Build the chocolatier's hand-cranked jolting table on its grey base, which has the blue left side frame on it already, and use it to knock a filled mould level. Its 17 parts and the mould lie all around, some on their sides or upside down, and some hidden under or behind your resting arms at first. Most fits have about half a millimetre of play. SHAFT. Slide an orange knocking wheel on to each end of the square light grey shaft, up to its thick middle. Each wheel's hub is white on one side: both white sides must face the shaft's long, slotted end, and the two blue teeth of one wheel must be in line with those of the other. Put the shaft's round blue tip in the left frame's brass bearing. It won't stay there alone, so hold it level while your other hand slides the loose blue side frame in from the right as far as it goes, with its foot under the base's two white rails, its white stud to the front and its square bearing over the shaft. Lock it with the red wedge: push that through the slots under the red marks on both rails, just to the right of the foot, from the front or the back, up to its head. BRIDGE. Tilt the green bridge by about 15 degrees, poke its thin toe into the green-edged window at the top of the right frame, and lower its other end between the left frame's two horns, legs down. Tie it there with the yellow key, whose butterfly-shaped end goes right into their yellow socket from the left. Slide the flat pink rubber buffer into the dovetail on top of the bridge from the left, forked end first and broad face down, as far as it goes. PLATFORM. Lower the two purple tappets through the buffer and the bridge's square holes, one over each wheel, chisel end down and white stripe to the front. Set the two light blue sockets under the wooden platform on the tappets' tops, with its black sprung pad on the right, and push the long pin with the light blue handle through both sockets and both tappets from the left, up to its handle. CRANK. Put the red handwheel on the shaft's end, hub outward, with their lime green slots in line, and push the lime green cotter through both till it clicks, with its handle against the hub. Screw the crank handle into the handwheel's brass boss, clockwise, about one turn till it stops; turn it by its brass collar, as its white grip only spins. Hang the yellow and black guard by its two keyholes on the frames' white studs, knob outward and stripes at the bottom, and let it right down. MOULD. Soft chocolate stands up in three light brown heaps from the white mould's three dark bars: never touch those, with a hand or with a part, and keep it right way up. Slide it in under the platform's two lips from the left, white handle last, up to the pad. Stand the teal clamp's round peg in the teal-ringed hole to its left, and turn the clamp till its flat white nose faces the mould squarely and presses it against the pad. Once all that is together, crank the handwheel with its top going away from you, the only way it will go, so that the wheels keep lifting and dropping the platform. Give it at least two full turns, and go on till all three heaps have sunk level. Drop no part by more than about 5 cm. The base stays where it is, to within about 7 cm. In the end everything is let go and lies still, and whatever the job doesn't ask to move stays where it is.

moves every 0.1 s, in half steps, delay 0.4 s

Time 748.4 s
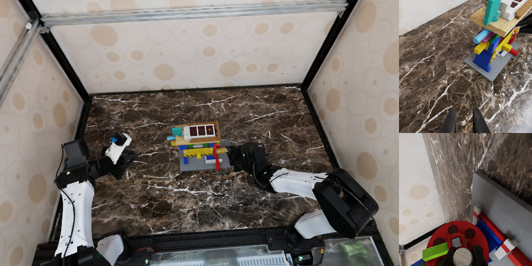C557 R528714366457554572506581442015 L443683344559552562573500431019

R474440560523498514500
R470438560523496514500
R466436558523494516500
R462434555525494518500
R460430551525492518500
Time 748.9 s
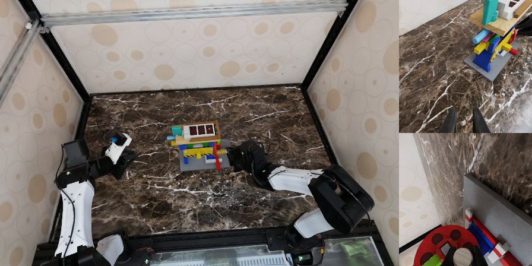C557 R528716366457558570508579439015 L443683344559552562573500431019

R460430549525494518500
R460430549525494518500
R462430550525494518500
R460432549525494518500
R460432549525494518500
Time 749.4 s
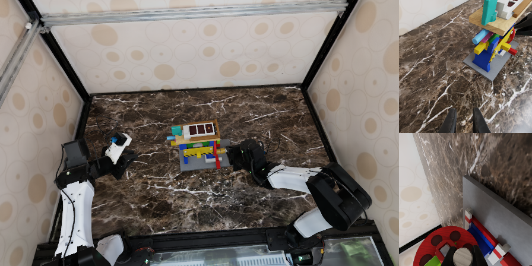C557 R528717367457557570508579439015 L443683344559552562573500431019

R462430550525494518500
R460430549525494518500
R460430549525494518500
R461484507525492520500
R460536465525492520500
R458526467525490522500
R456512471515486517500
R452502471501478512500
R448494470499476512500
R446486472499476512500
R444476474503476514500
R444468476503476514500
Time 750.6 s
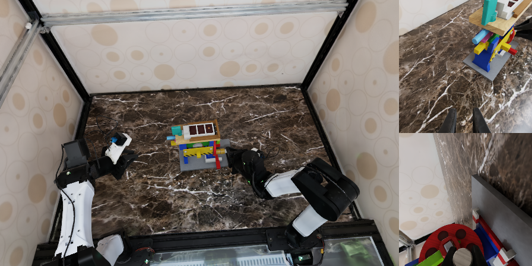C557 R527717367456541580498589454015 L443683344559552562573500431019

R443460478505476516500
R443454480507476517500
R441448482509476519500
R441442484511478521500
R441436486511478521500
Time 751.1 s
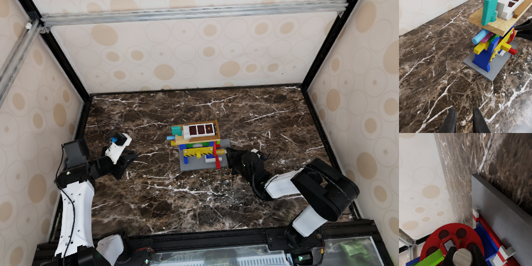C557 R527716366457541581498589454015 L443683344559552562573500431019

R441432490513478521500
R440428492514478523500
R440428492514478523500
R440422494514480523500
R442420494514480523500
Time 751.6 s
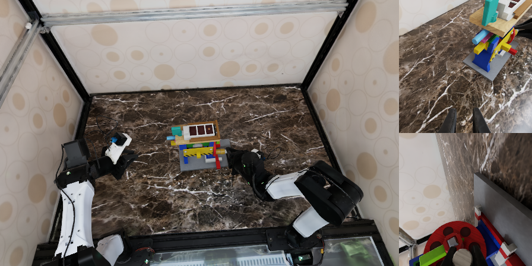C557 R527714366458540581497589455015 L443683344559552562573500431019

R442420496514480523500
R446428494513480521500
R448436494511480519500
R455454487505480514500
R461472483499480508500
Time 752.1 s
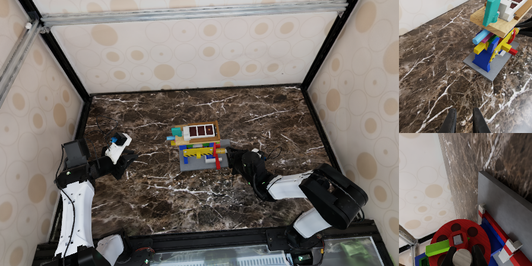C557 R527713365458540581497589455015 L443683344559552562573500431019

R467490478494482504500
R474508472488482497500
R472508476490482499500
R471506480492482499500
R471504482494484502500
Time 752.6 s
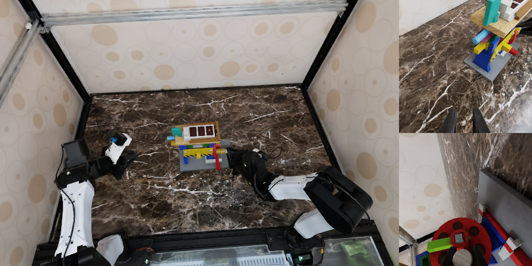C557 R528712364457542580498588453015 L443683344559552562573500431019

R471504482494484502500
R471504482494484502500
R471502482494484502500
R471502484494484502500
R471502484494484502500
R465480492502484506500
R460456499507484513500
R453428511517486519500
R448400522526488526500
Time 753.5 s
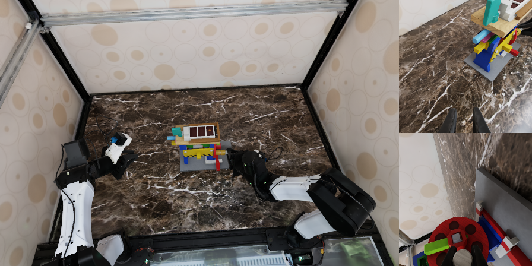C557 R528713363457544579499587451015 L443683344559552562573500431019

R450398525524488526500
R452394527524488524500
R454392529524490524500
R456390533526490524500
R457388535526490524500
